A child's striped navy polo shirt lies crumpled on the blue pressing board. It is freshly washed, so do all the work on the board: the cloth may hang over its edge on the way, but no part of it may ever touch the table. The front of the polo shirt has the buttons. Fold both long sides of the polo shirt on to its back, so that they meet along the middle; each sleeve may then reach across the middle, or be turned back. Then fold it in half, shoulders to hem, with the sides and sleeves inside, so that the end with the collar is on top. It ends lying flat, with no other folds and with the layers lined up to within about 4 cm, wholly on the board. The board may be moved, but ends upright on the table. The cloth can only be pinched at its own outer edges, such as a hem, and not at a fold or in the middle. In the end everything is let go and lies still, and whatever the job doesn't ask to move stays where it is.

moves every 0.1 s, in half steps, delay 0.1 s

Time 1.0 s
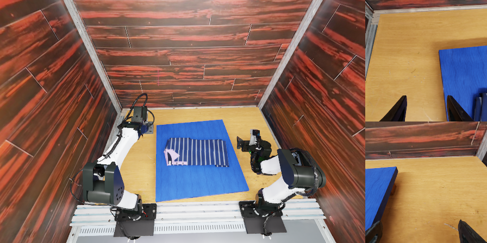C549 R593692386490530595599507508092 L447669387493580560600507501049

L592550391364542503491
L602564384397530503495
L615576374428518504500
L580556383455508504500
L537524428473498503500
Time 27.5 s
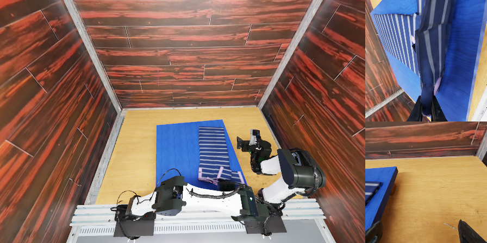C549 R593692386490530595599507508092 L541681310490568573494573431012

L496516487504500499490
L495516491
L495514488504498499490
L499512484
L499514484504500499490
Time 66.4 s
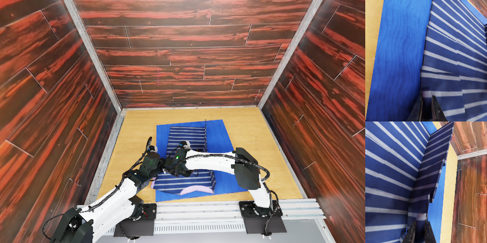C549 R522680349546555570561423520012 L474694347535565567583445510012

R469494520518498511490 L514442527521496475490
R474478522519498515490 L513444526519496482490
R475472523518496516490 L509444527519496485490
R475474523519496515490 L507444529520494487490
R475474523519496515490 L507444529520494487490
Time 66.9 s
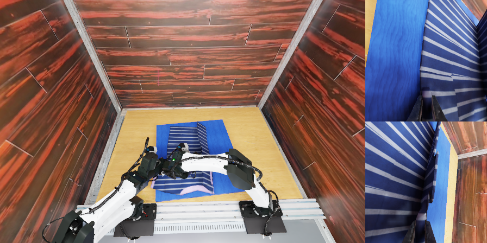C549 R521683349548554569559422520012 L475693347540563567579439510012

R476476522518496513490 L507446526520494489490
R482478519515496511490 L508452523519496491490
R489482515512498508490 L505462517513498493490
R494486511510498505490 L502474514510498496490
R497488508506498503490 L502484509
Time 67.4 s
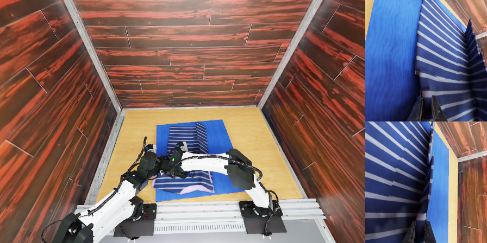C549 R518682351544552573563424516012 L476688349542556571575435507012

R501490504 L501492504
R501492501
R503494500
R504494499
R504494499
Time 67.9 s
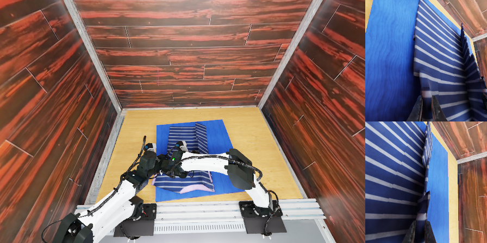C549 R518681351543551574564424514012 L476686350542554573575434505012

R504494499
R504498499
hold
R503504500
R501504499
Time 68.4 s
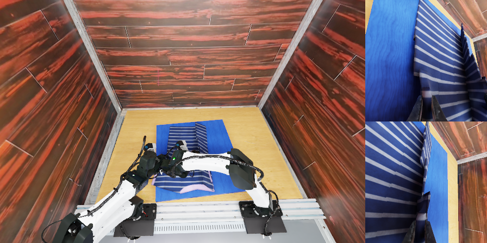C549 R518680351543551575564425515012 L476686350542554573575434506012

R501504499
R501504499
R503504500
R501504499
R501504499
R501504499
R501504499499502499523
R501504499499502499523
R501504499499502499518
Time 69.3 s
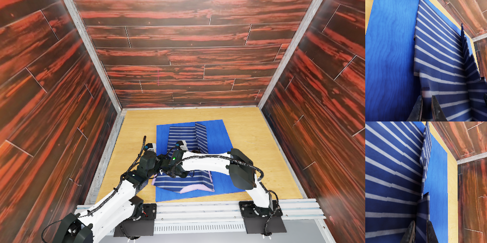C549 R518680351543551575564425515024 L476686350542554573575434506012

hold
R499504499
R499504499
R500468500497496506500 L492506500498500518490
R500434500492490512500 L486512499497500535490
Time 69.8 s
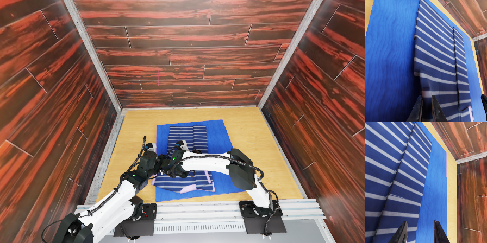C549 R518680351543551574563424515033 L476687350542554573575434506012

R551424502492500521500 L482516501496500552490
R602420504492512532500 L476524498496500561490
R651448508488518543500 L478522496494498576490
R668480508484518550500 L482512495495498586490
R662504508482514557500 L487498498496498593490
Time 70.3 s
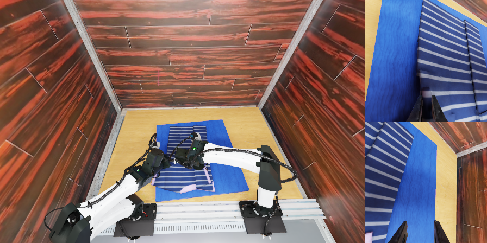C549 R537667352541560569574434513033 L476687350526565571591459505012

R647508509482508563500 L477496499496494596490
R635508514483504564500 L469498496496492602490
R628508515483500564500 L465492494496492602490
R615508516486494562500 L465490492497492603490
R601508518488488558500 L462488489497492603490
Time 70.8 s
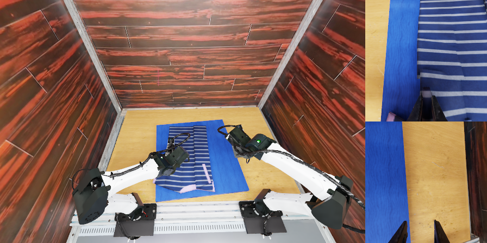C549 R579666352528579554594467499033 L481685351489572569599513502012

R588508522491480555500 L464482487499492602490
R582504527494476555500 L465476489499494602490
R533500530501468540500 L478460488499494596490
R487488533510462526500 L491446490499496593490
R455480534516460515500 L505436490497504568490
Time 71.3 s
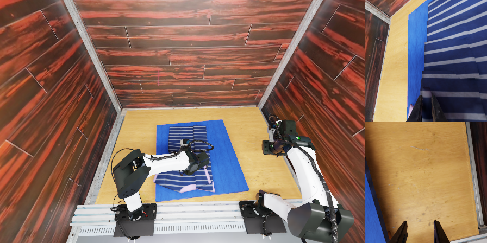C549 R605670351509591541599495489033 L485684351452557567578562503012

R466476528518474508500 L512434489494510546490
R478476526517482504500 L517436489490514525490
R485478525515486502500 L531446493489514515490
R489478524515490502500 L541468495488516514490
R494482520514494501500 L548488493485514514490
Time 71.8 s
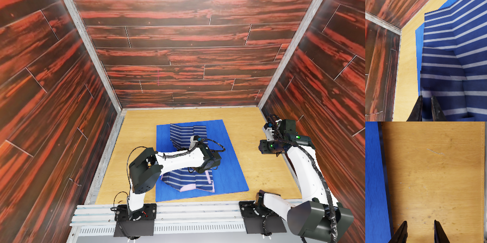C549 R601669353499590544600500501033 L495672352450552569572570499012

R497488511508498500500 L547518492487510518490
R500494506 L546538493486508521490
L533558491489502524490
L522568491492498524490
L505550490494498520490
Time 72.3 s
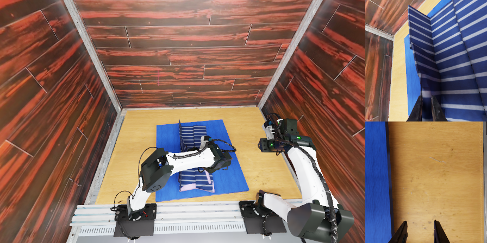C549 R600667355498587549600500504033 L507676352454554570571570493012

L491528490495498515490
L486508491497498511490
L485504492497498511490
L485504492497498511490
L485504492497498511490
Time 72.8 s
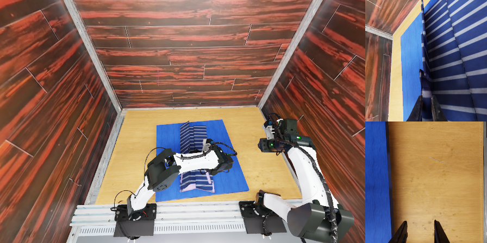C549 R600667355498587549600500504033 L509680352452554570569572492012

L485504492497498511490
L489504494497500511490
L493506495497500508490
L496506496498500507490
L499502499
